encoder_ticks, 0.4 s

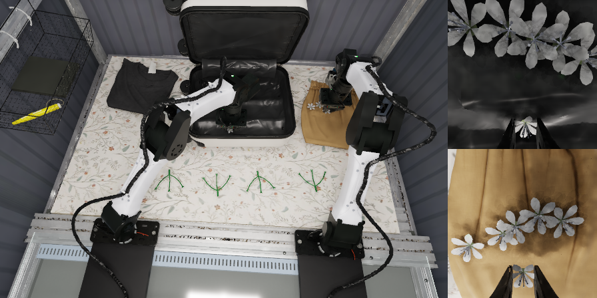R joints -5 135 113 -63 1 -5, 476 -350 47, 10 -2 -99, -1 -100 2, 22. L joints -39 141 122 -69 -4 -38, 379 7 33, 6 3 -100, -1 -100 -3, 22. Camera -144 1 862, 47 2 -88, 6 -100 0
1992,3578,3337,1328,2056,1992,22,1599,3655,3433,1259,2007,1610,22

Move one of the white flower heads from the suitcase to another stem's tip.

2012,3508,3340,1254,2058,2013,19,1601,3666,3492,1210,1995,1613,18
